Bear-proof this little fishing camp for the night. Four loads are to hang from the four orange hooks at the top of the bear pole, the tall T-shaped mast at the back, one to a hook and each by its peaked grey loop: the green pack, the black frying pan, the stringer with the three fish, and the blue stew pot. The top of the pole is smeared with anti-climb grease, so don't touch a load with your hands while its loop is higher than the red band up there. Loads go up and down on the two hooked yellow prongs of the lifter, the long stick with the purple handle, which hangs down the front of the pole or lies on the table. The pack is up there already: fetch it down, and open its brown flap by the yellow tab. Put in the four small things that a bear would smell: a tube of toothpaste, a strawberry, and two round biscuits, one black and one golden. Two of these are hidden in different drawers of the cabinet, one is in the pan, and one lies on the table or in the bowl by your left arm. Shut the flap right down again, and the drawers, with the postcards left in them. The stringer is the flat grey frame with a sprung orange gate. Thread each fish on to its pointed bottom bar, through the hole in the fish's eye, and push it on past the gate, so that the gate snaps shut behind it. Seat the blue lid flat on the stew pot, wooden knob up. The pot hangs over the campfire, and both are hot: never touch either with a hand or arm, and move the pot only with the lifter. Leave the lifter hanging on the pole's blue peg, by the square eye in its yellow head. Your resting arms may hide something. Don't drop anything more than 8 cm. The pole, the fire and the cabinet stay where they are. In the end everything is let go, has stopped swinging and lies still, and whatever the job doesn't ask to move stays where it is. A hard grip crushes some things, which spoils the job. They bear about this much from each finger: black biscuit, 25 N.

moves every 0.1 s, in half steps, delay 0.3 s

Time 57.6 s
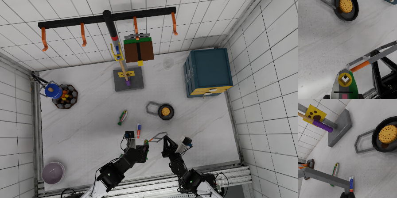C579 R522757252463536586564577496004 L498749240552575541581441504027

L506510499
L513510499499502503490
L517512499
L517510499
L511508500
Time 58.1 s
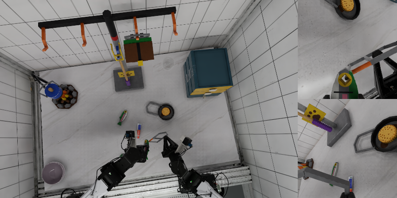C579 R522757252463536586565576496004 L499750240552576539581442504027

L506504499
L504502500
L504502500
L504502500
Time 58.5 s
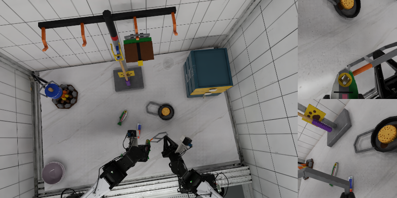C579 R522757252463536586565576496004 L500751240552576538582442504027

hold
hold
L503496501
L501496502
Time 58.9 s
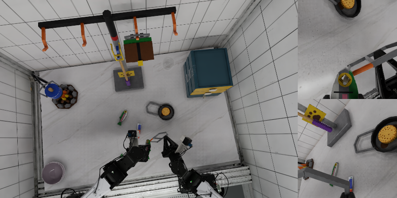C579 R522757252463536586565576496004 L500751240552577538582443504027

hold
hold
hold
L511510500
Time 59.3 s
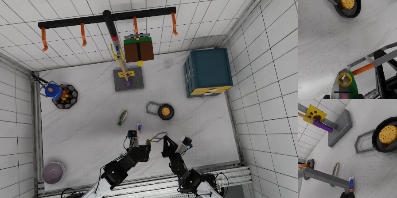C579 R522757252463535586564577496004 L501751240551577539582443504027

L519520498505498496490
L525530498505498496490
L525532498506498493490
L521530498504498494490
L513522499502498495490
L511518500
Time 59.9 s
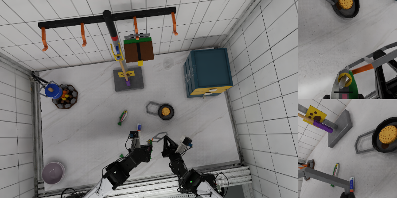C579 R522757252463535586564577496004 L503753240552575541581442503027

L510518498503498497490
L512522497505498496490
L512522497505498496490
L513522499504498494490
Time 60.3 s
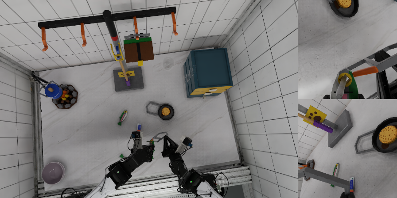C579 R522757252463535586564577496004 L505756240553574542580441504027

L508516499
L504512500
L500508500
L500506500
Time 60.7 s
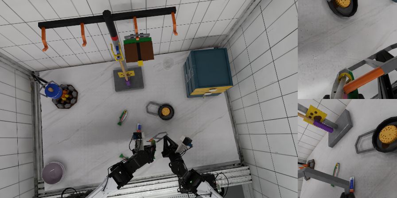C579 R522757252463535586564577496004 L507758239553572544580439503027

L500506500
L500506500
L499506498
L499504498
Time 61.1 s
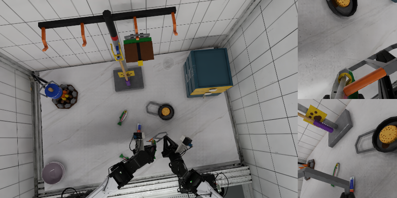C579 R522757252463535586564577496004 L508759239554572544579439503027

L499504498
hold
hold
L497502499499502503515
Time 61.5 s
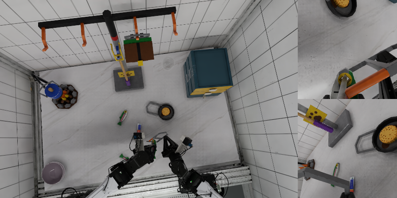C579 R522757252463535586564577496004 L508759240555571545578438503027

L497502499499502503515
L497502499499502503512
hold
hold
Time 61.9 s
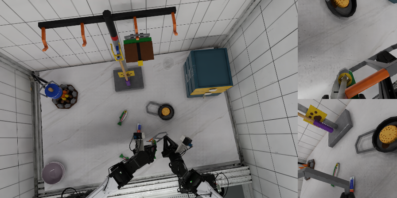C579 R522757252463535586564577496004 L508759240555571545578438503035

hold
hold
hold
hold
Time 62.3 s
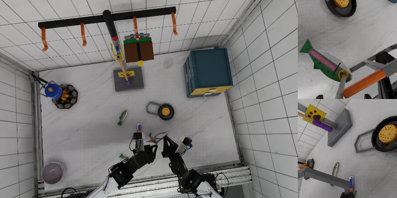C579 R522757252462536586564577496004 L508759240555571545578438503041

hold
hold
L504496498
L504496500
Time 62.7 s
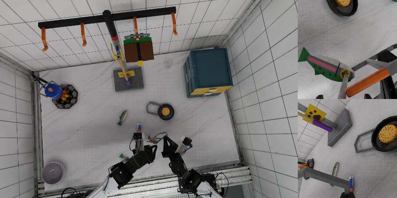C579 R522757252463536586564577496004 L507760239554572544579439502041

L503496501
hold
hold
hold
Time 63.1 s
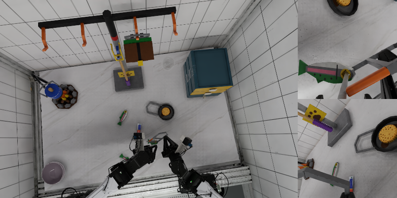C579 R522757252463536586564577496004 L508760239554572544579439502041

L482478499
L465456500
L441430490
L423402483
L416436508512506512500
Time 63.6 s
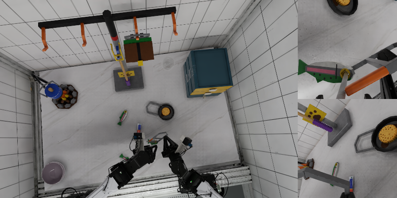C579 R522757252463536586564577496004 L507760239554573543580440502041

L413490535517514530500
L412550559517520545500
L409582567515524555500
L413586570515530555500
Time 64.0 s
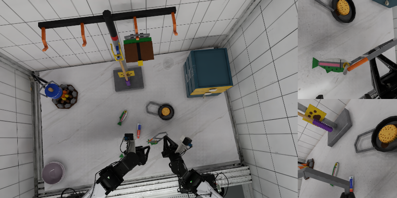C579 R522757252463536586564577496004 L497748240553571546580440500041

L415580571515534555500
L419570576514538553500
L421564580513540551500
L424560576510540548500
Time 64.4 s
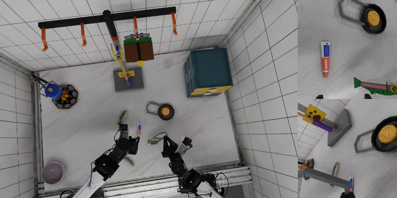C579 R522757252463536586564577496004 L483760251539580546592461490041

L423560570506538545500
L433554557504536540500
L441548549502532536500
L460530528502524525500
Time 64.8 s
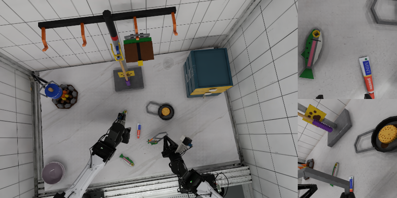C579 R522757252463536586564576496004 L470771264527586543595484473041

L475514513501514517500
L485504500499508509500
L489500500501502506500
L489502500
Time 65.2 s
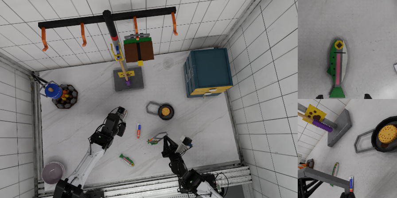C579 R522757252463536586564576496004 L463778272520589541591497460041

L488502498
L491502499
L493502499
L494502501
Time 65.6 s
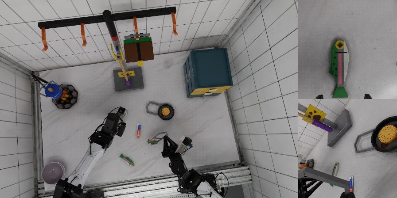C579 R522757252463536586564576496004 L463778272520589541590500457041

hold
hold
hold
hold
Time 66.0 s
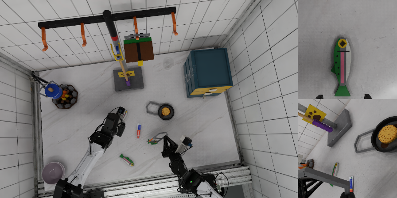C579 R522757252463536586564576496004 L462778272518590541590501457041

hold
L508518518
L515534535
L517536539499502498500
L517532539
L516520537
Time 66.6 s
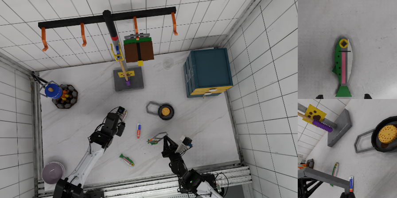C579 R522757252463536586564576496004 L462779273518590540591501458041

L517514540507502497500
L518514536507502497500
L514510527506502498500
L511510521505502496500
